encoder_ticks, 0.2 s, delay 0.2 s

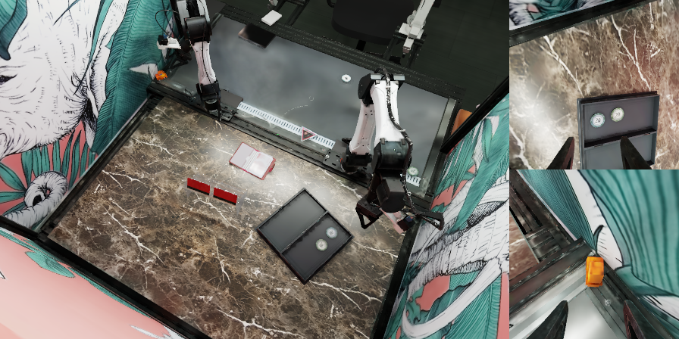R joints -139 94 50 -56 -50 -105, -79 -554 79, 59 -50 -63, -62 -78 3, 53. L joints 26 68 60 -59 0 -45, 241 419 170, 36 16 -92, 89 -36 28, 45. Camera 687 270 1150, -40 -22 -89, -47 88 -1
470,3120,2618,1406,1475,850,53,2348,2817,2734,1379,2050,1535,45

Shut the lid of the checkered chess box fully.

468,3124,2617,1375,1470,846,54,2347,2817,2737,1381,2052,1538,46
